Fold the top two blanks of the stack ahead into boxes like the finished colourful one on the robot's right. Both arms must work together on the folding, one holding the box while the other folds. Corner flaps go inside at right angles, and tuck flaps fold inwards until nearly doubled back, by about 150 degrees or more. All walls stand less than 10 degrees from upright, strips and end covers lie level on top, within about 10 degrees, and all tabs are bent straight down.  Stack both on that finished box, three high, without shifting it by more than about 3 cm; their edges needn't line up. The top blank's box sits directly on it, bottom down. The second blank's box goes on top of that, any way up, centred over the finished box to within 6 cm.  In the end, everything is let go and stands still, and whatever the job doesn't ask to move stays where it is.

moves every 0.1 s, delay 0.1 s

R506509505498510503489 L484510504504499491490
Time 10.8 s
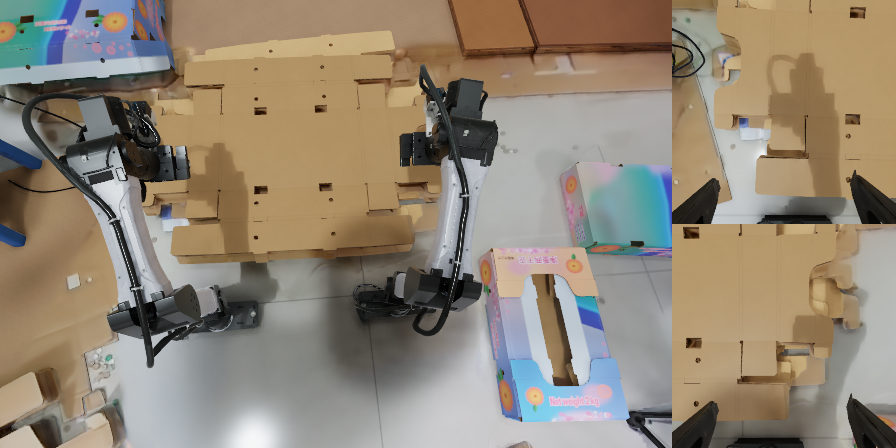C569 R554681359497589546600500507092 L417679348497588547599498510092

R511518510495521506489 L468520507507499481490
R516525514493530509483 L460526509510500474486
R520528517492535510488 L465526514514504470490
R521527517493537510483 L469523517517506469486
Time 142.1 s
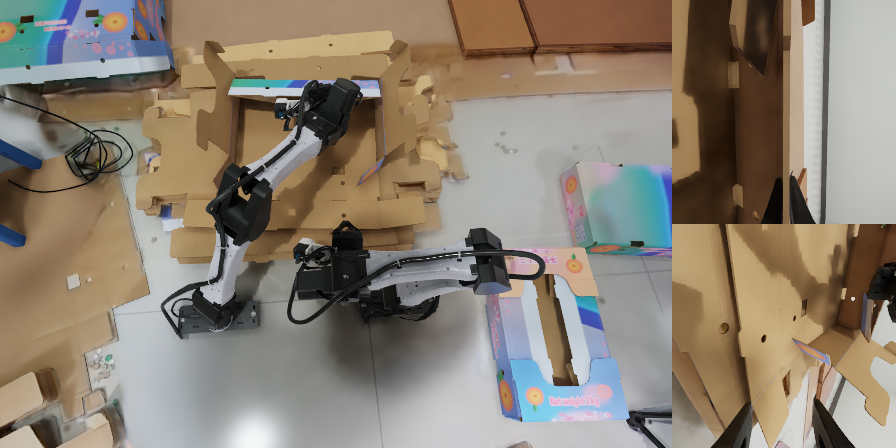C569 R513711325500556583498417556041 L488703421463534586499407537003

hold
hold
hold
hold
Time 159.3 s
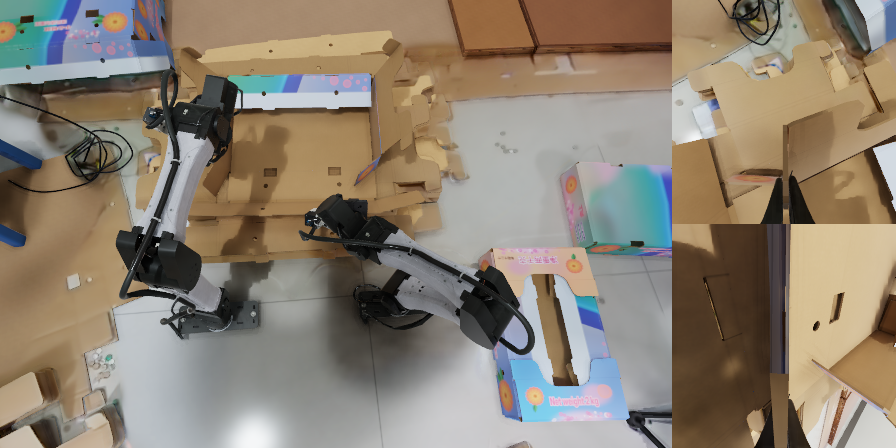C569 R518726346502571571498429571003 L424692370446577534527477594003

R504500501501502498498 L502491509499486502498
R504499501501503499498 L501492509503493502498
R503499501 L501491508505498503514
L500490506504499503509
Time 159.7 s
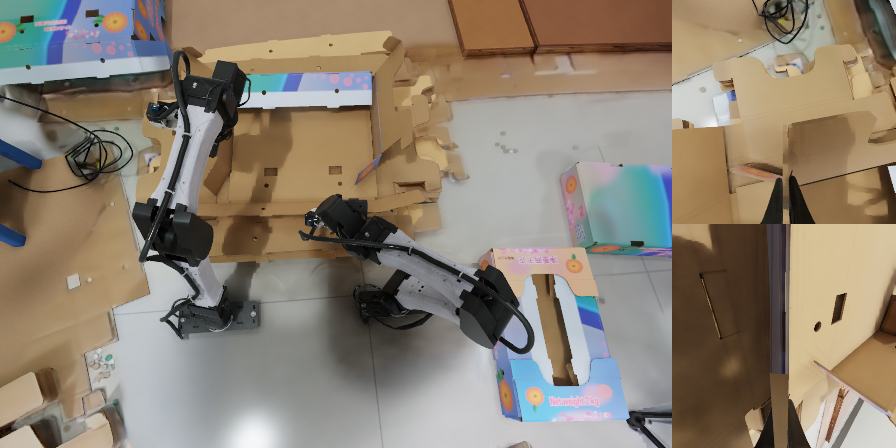C569 R519726347503570572497428570003 L425692370444580521514484598004

L499491505503499504505
L499493506503500504500
L500496505502500503500
L501500504
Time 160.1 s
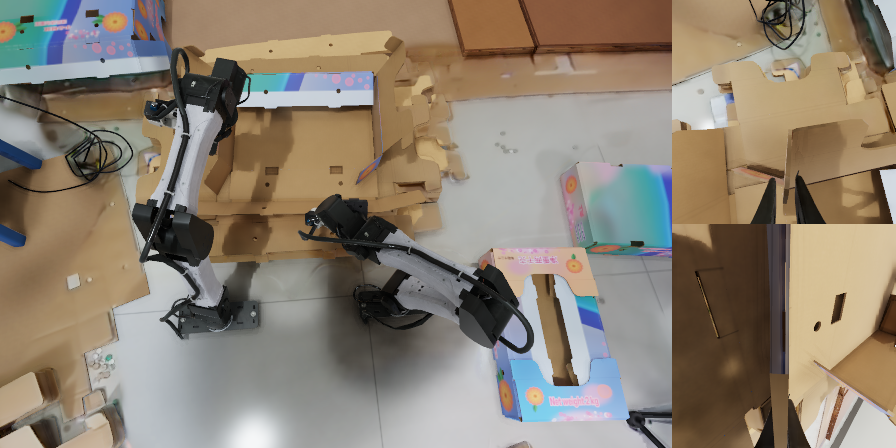C569 R519726347504570572498428570003 L424689371442578522513481597012

L501500503500500501511
L500500501500500500511
L500500500500500500506
hold
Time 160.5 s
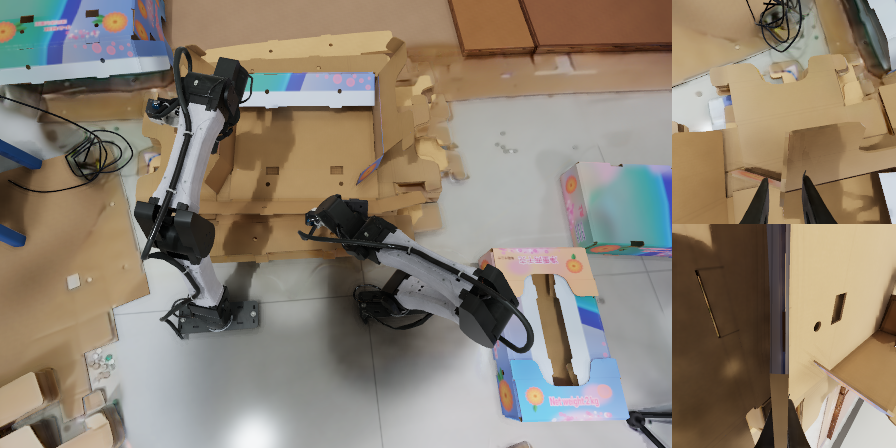C569 R519726346504570571499429570003 L424689372441577523513481597021

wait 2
L506496498
L512493497
L511493503504503500500
L507496510507504500500
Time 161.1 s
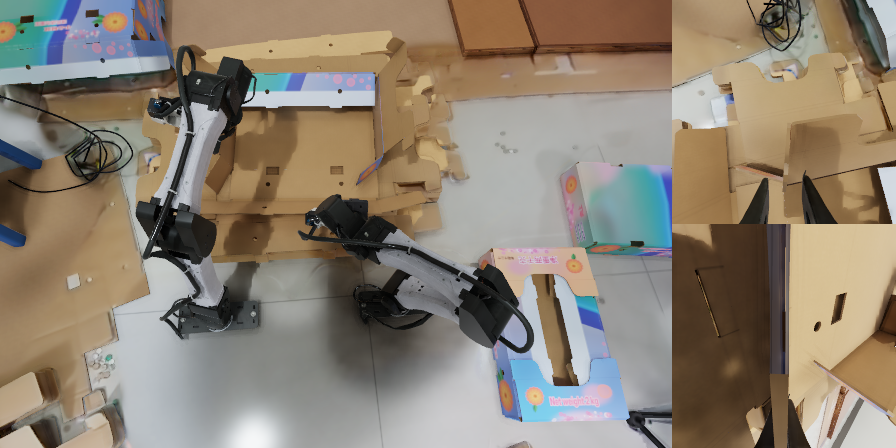C569 R519726346504570571499429570003 L426688371441577523514481597021

L502498511505503500500
L500498507501503501500
L500498503499503501500
L500498503
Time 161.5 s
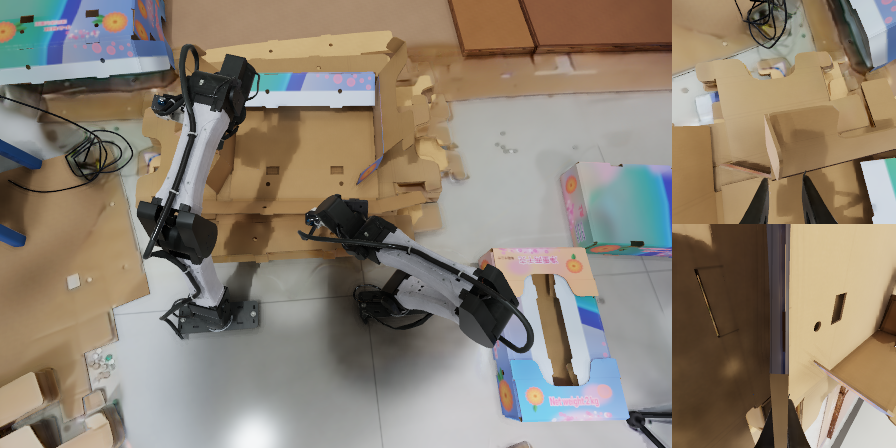C569 R519726346504570571499429570003 L428687375442576529516476596021

L509486496504505500500
L519474489508508500500
L519478483507517503500
L510484477506523506500
